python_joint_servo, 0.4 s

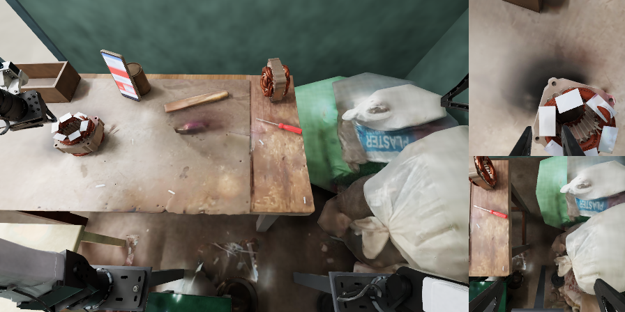R joints -12 77 98 -84 -5 -10, 276 -352 303, 47 0 -88, -1 -100 -1, 94. L joints 29 103 82 -47 3 7, 370 507 110, 34 13 -93, 36 -93 0, 32. Camera 53 6 543, 46 2 -89, 2 -100 -1
right.servo_j([-0.205, 1.337, 1.714, -1.467, -0.095, -0.183])
right.gripper.move(0.094)
left.servo_j([0.513, 1.805, 1.425, -0.821, 0.052, 0.123])
left.gripper.move(0.032)

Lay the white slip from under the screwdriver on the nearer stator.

right.gripper.move(0.095)
left.servo_j([0.439, 1.586, 1.311, -0.937, 0.027, 0.054])
left.gripper.move(0.033)
